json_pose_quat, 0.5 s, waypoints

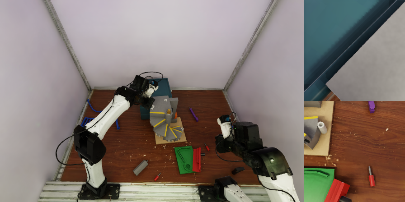R 190 -268 256, 64 11 -76, 17 -99 0, 0. L 417 57 239, 49 -38 -79, -63 -78 -2, 0. Camera -110 35 874, 64 1 -77, 2 -100 0
{"right": {"position": [0.190, -0.268, 0.256], "rotation": [0.028, -0.935, -0.079, -0.343], "gripper": 0.000}, "left": {"position": [0.417, 0.057, 0.239], "rotation": [0.101, 0.890, -0.318, 0.311], "gripper": 0.000}}

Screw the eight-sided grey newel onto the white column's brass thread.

{"right": {"rotation": [0.027, -0.935, -0.079, -0.344]}, "left": {"position": [0.418, 0.054, 0.235], "rotation": [0.109, 0.888, -0.325, 0.305]}}
